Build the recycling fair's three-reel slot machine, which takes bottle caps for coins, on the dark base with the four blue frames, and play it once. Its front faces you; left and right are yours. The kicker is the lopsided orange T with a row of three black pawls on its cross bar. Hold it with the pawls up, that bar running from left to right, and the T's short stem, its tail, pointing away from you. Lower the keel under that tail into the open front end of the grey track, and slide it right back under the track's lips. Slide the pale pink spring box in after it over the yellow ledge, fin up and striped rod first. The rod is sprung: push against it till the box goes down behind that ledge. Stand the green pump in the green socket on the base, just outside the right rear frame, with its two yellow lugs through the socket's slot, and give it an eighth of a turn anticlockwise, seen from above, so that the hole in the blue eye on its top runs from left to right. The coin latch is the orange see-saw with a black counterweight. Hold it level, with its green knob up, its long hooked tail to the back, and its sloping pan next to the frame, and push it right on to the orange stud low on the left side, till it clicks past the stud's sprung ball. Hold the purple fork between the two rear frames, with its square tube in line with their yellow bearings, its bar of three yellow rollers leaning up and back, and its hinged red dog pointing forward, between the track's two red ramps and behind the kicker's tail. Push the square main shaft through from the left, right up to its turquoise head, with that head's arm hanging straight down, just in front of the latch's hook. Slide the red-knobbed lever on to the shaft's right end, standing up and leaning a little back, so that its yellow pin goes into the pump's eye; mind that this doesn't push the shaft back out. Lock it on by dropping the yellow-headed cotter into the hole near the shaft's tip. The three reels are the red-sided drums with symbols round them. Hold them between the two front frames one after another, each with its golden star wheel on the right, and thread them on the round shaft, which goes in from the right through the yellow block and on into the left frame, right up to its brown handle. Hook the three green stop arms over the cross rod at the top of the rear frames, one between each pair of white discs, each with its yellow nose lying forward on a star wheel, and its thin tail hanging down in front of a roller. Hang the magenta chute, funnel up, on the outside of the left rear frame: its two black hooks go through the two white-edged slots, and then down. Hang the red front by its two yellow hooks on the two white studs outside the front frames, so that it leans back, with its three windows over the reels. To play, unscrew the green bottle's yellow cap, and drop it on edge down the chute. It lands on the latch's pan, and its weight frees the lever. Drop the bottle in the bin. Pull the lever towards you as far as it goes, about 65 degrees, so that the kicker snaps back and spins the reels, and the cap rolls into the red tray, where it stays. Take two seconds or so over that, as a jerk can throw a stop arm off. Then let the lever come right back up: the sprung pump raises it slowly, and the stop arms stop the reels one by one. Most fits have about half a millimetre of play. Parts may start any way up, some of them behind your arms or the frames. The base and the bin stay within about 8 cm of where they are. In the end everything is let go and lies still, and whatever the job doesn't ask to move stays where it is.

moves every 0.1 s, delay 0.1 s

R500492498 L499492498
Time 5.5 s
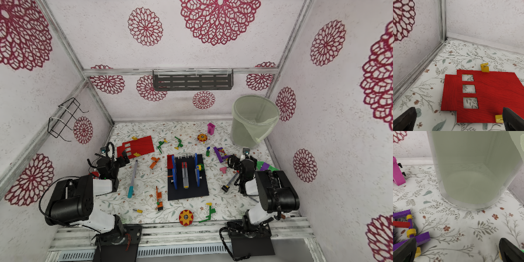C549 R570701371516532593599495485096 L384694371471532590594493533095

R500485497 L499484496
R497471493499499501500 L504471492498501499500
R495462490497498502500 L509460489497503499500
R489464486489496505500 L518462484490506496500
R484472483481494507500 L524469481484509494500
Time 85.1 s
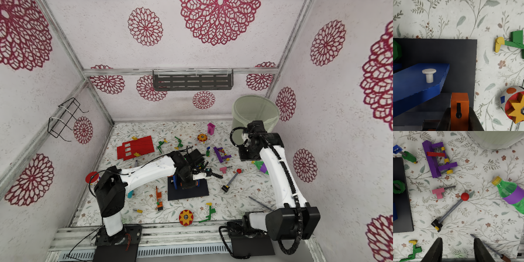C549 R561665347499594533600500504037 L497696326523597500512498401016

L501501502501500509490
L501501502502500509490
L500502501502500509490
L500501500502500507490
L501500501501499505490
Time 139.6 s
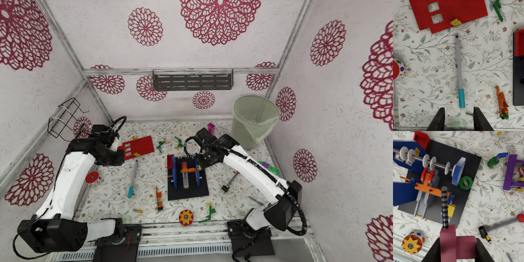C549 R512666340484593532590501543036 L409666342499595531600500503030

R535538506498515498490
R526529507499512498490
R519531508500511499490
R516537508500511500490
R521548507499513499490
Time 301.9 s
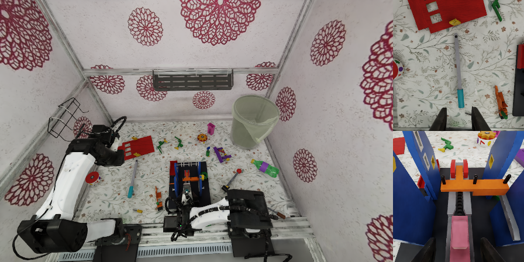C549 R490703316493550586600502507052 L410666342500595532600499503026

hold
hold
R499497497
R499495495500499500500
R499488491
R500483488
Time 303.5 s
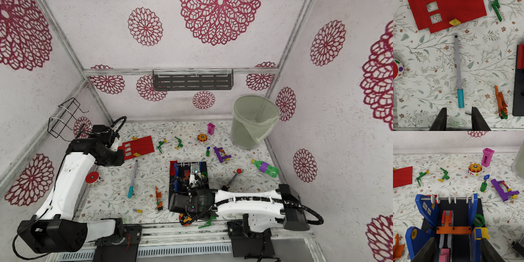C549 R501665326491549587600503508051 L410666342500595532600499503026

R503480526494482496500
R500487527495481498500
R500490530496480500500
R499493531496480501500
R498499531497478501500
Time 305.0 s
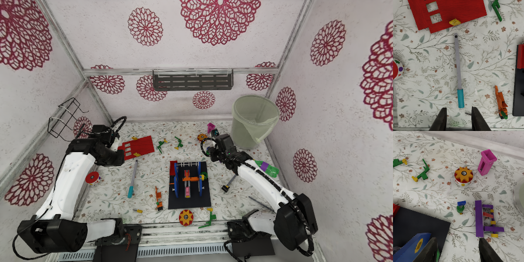C549 R526676367475567569593497537049 L410666342500595532600499503026

R486520524507483506500
R484510519508485507500
R484505516509486507500
R484502514509487507500
R486504513508488506500
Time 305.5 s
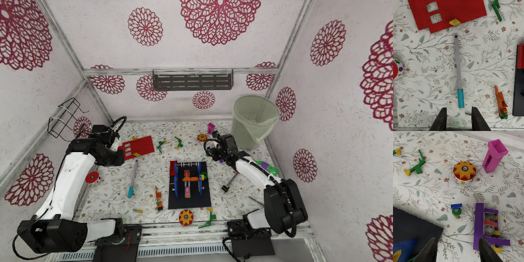C549 R527686372469568567590499543049 L410666342500595532600499503026

R487505511507489505500
R486502509507489505500
R486500508507490506500
R486499508507490506500
R487500507506491506500
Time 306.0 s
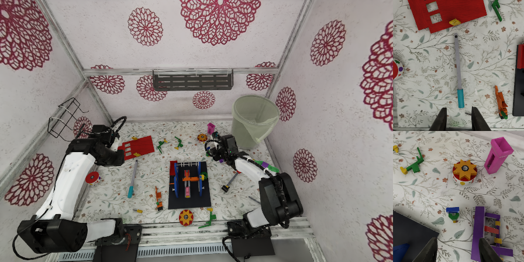C549 R528691376467567566589499546049 L410666342500595532600499503026

R487500506506491505500
R487499506506491505500
R486497504506491505500
R486495503506492505500
R486494502505492505500
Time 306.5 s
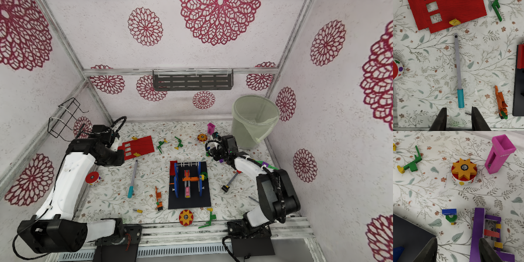C549 R528693377466567566588499547048 L410666342500595532600499503026

R486494502505492505500
R486494502505492505500
R486494502505492505500
R487494502505493505500
R490494502504495504500
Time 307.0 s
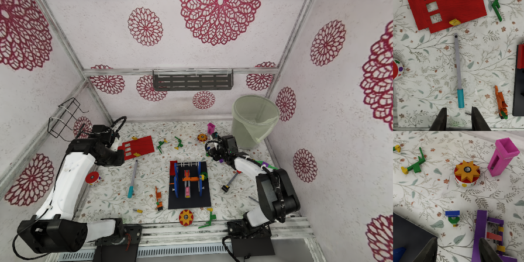C549 R526693377462565566586500550048 L410666342500595532600499503026

R493495502503497503500
R496496501502498502500
hold
hold
hold
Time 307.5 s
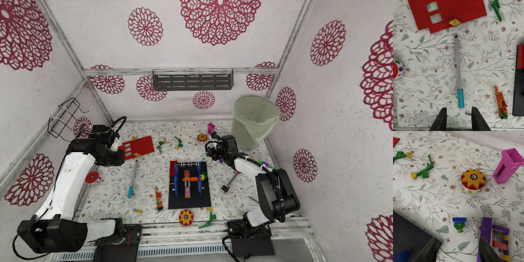C549 R524692378457562566584501553048 L410666342500595532600499503026

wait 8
R499505503
R497509506499501499500
R495515511
R493515514500501498500
R493509517502502499500
R492499515504501499500
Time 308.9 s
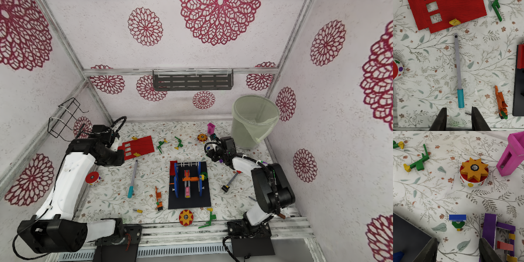C549 R525700379460567563585502553048 L410666342500595532600499503026

R491493517505501500500
R491490518506501501500
R491492518505501502500
R491494516505501502500
R491494515504501502500
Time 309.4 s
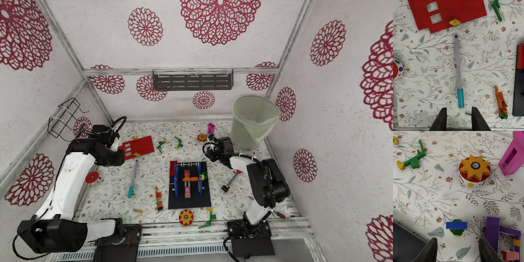C549 R523703381461567563585500552048 L410666342500595532600499503026

R490493516505500502500
R491492516505500502500
R492490514504501501500
R493488512504501501500
R493487510504501501500
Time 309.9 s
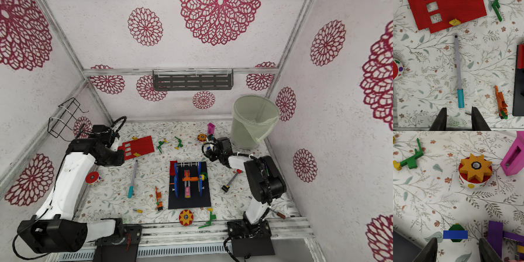C549 R522704383461566564585500552048 L410666342500595532600499503026

R494489509503501502500
R495490508503500502500
R495491507503500501500
R497495505
R498498502
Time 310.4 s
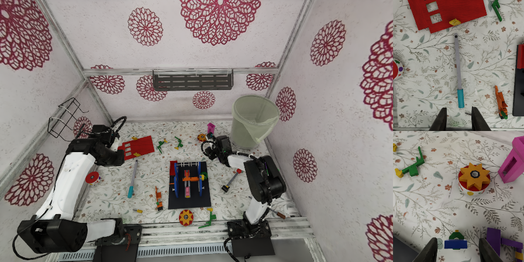C549 R521702385460564566585499552048 L410666342500595532600499503026

hold
hold
hold
R500500500500500500460
R500500500500500500460
R500500500500500500472
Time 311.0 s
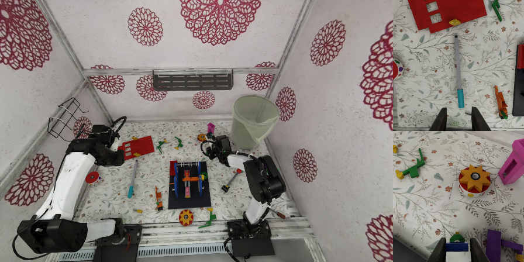C549 R521702385460564566585499552025 L410666342500595532600499503026

R500500500500500500479
R500500500500500500479
R500500500500500500479
R500498500
R500496500
R500488500
R500480499
R501470498
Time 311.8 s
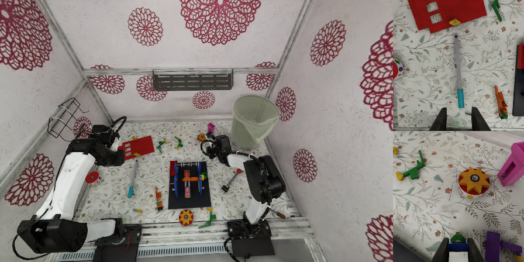C549 R520700386460563566585499552022 L410666342500595532600499503026

R502462496
R502468495
R502481493
R503496491
R504501491497500499490
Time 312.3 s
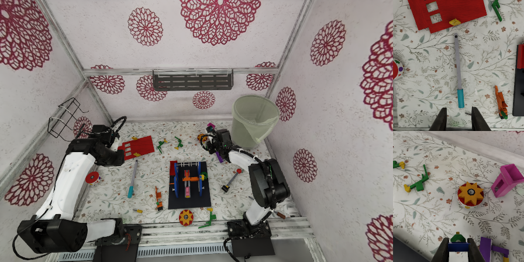C549 R520691387460562568585499552022 L410666342500595532600499503026

R503499493
R503498494
R502497494
R502497495
R501499496
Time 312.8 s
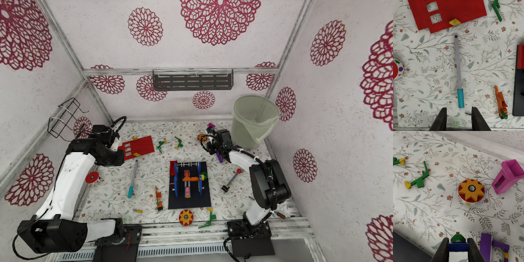C549 R520690386460563567585499552022 L410666342500595532600499503026

R501503497
R501506498
R501505498
R500504499
R499502500
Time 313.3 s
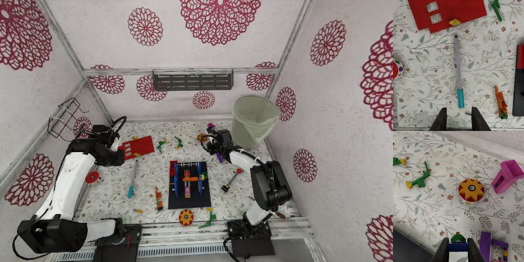C549 R521690385460563566585499552022 L410666342500595532600499503026

hold
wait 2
R508501493
R516501485500499500490
R521500473500496500490
R524494468502494500490
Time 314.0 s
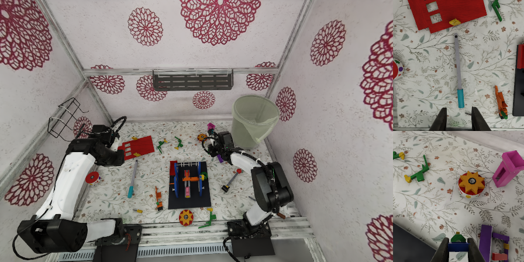C549 R525693381461565565586500552022 L410666342500595532600499503026

R520492467502492500490
R512495462501490500490
R505498457500488500490
R501501455499488500490
R492501456499487500490
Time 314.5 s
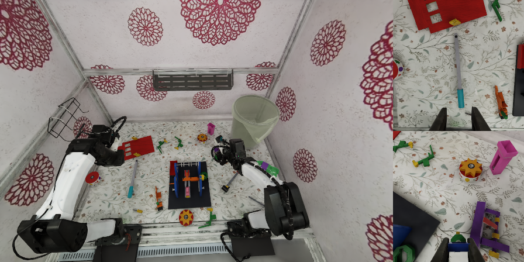C549 R532690368457564564582498557022 L410666342500595532600499503026

R485501457499487500490
R480503457498486500490
R470503462498487500490
R465504469498488500490
R469504478498492500490
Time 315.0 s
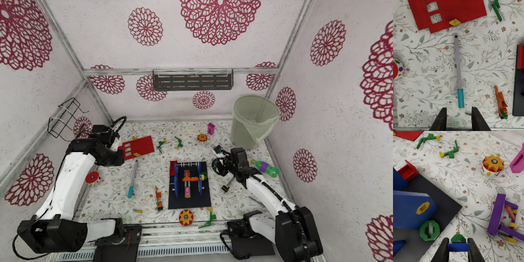C549 R526689353448563558572497569022 L410666342500595532600499503026

R477505486497496499490
R482503493
R486502497
R488503500499501500490
R490504503
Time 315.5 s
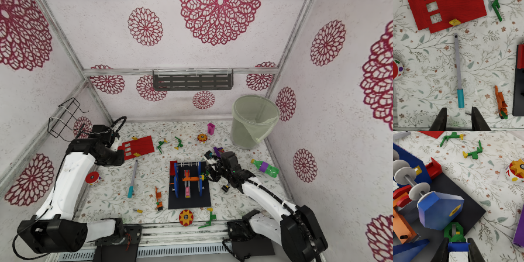C549 R517690346444565551566498575022 L410666342500595532600499503026

R492502504
R493503505
R495504505
R496508505
R496509504
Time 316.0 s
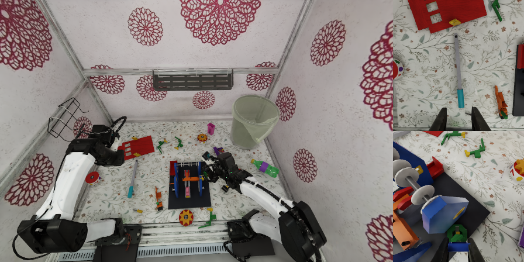C549 R515692346444565551566498575022 L410666342500595532600499503026

R496509504
R495505504
R496502504
R497500505
R498500504
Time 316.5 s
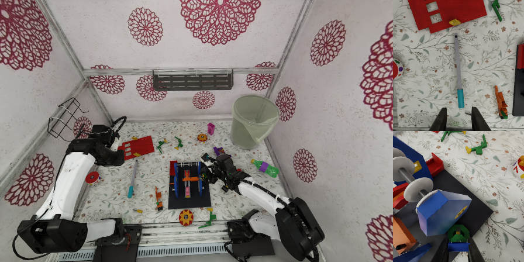C549 R514695346444565551566498575022 L410666342500595532600499503026

R498501503
R498501503
R499501502
R499500502
hold
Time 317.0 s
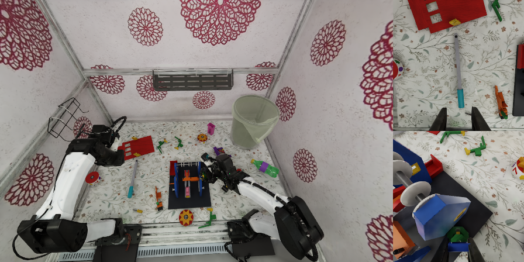C549 R513695346444564552567498574022 L410666342500595532600499503026

hold
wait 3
R500502501
R500503502499499500490
R500503502
hold
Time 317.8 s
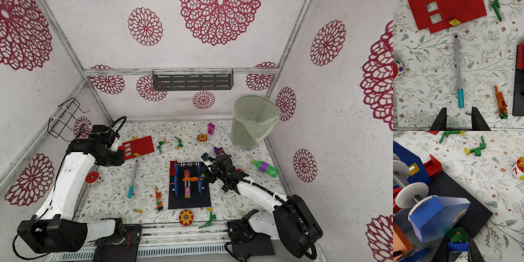C549 R513696347445565552567498574022 L410666342500595532600499503026

R499498500
R499497500
R499497500
R499497500
R499497500
R500497501
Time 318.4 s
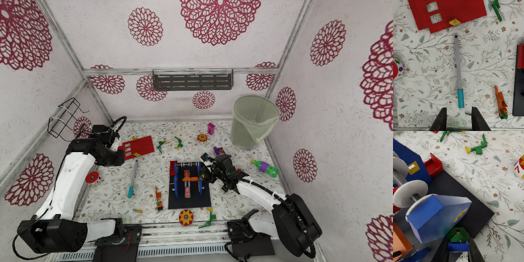C549 R513696347444565551566499575022 L410666342500595532600499503026

R500498501
R500498501
R499498500
R499498501
R499498501
R499498501
R499498501
R499498501
R499498501
R499498501
R500498501
R500498501
R500498501
R500498501
R500498501
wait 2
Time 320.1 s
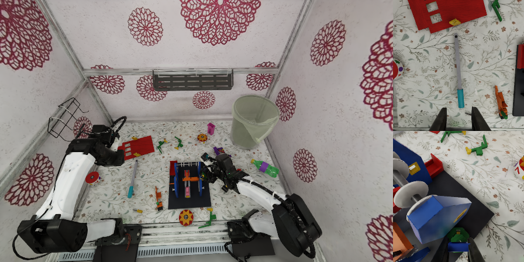C549 R513696347443565551566499575022 L410666342500595532600499503026

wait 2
R500501500
R500502500
R500505500
R500507500
R501510499
R502514498
R503518496497501499490
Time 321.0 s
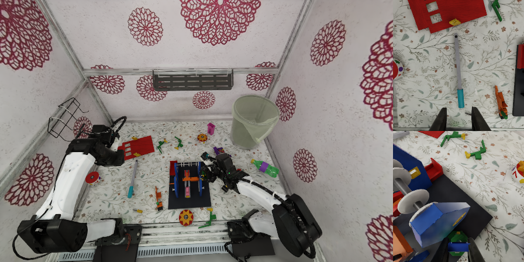C549 R512694348442563553566498575022 L410666342500595532600499503026

R504522493495501498490
R505524492494501497490
R506525492494501497490
R506523492495501497490
R505521493495501498490
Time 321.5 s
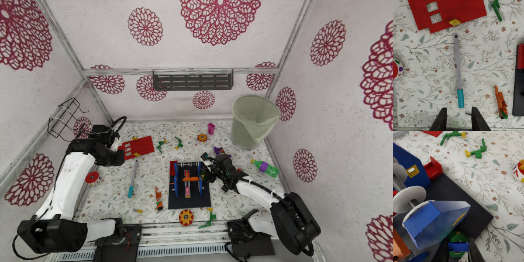C549 R512696348443563552566498575022 L410666342500595532600499503026

R505519493495501498490
R506519492495501498490
R505519492495501497490
R505519492495501497490
R500500500500500500490
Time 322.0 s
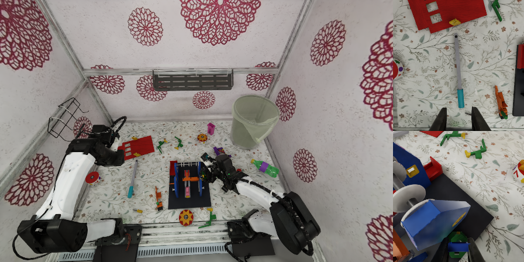C549 R512697348442562553566498575022 L410666342500595532600499503026

R500500500
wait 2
R501501500
R502502500499499500490
R502504499499498499490
R501506498498496499490
R502508497498495499490
R502509496497494499490
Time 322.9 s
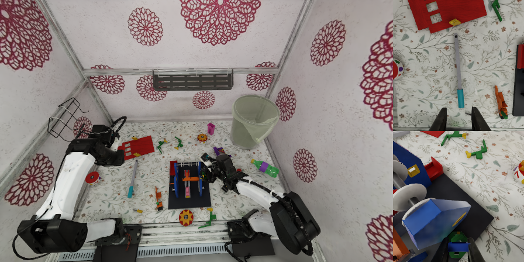C549 R512697348441562552565498576022 L410666342500595532600499503026

R502511495497494498490
R502512494496494497490
R503514494496494497490
R503515493495494497490
R503515493495497497490
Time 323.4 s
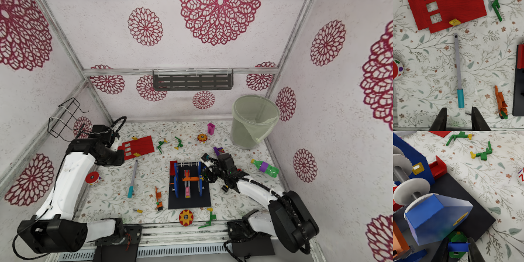C549 R513697348438561549560498580022 L410666342500595532600499503026

R502515492494500497490
R502514492494504497490
R503514493494507497490
R504514494494510497490
R505514493494512497490
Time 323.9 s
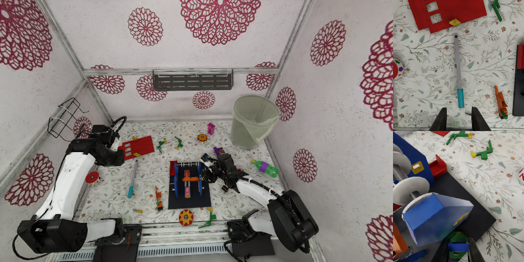C549 R512697348439562549561497579022 L410666342500595532600499503026

R505514493495512498490
R506513494495513498490
R506513494495511499490
R506513494495510498490
R506513495495504498490
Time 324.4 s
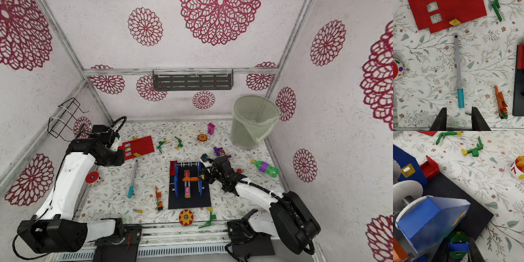C549 R512698348446562556570497571022 L410666342500595532600499503026

R507512495495499498490
R507512495495495498490
R505512493495492498490
R504512493496493497490
R503512493496495497490
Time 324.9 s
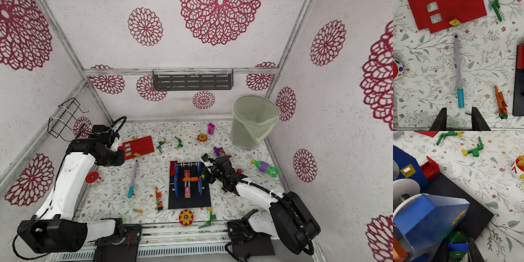C549 R513698348443562554569499573022 L410666342500595532600499503026

R503512493496497496490
R503512494495498497490
R504512494495499497490
R504512494495499497490
R504512494495500497490
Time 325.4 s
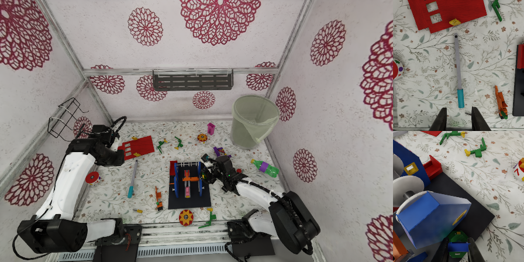C549 R512698348442562553566498575022 L410666342500595532600499503026

R504511494495500497490
R504511494495500498490
R504510494495500498490
R503508494496500498490
R503507494496501498490
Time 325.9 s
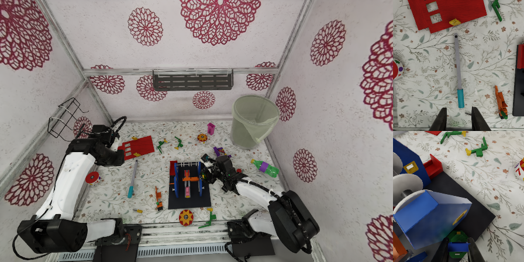C549 R512698348442562552566498575022 L410666342500595532600499503026

R503503496497501498490
R502500496497501498490
R502497497
R501494498499501499490
R501490500
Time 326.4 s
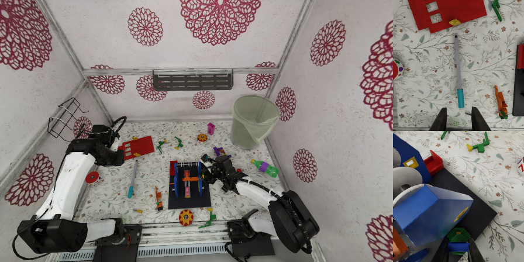C549 R513699347443565550566499575022 L410666342500595532600499503026

R501488500502501501490
R500486500
R500484501
R499486501
R498487502503500502490
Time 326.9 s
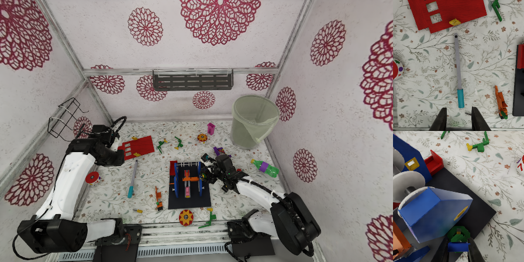C549 R513698346444566550566500575022 L410666342500595532600499503026

R498487504504500502490
R497487504504500502490
R498487504504500502490
R497487504504500502490
R497488505504500502490
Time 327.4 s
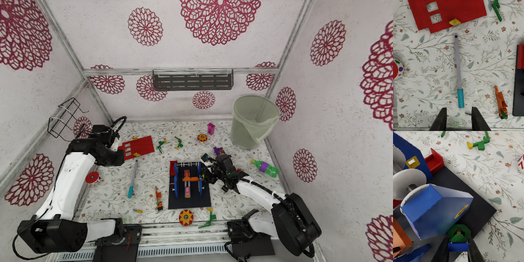C549 R514698346444567549566500575022 L410666342500595532600499503026

R497488506505500502490
R496488506505500503490
R497489506505500503490
R497489506504500502490
R497490506504500502490
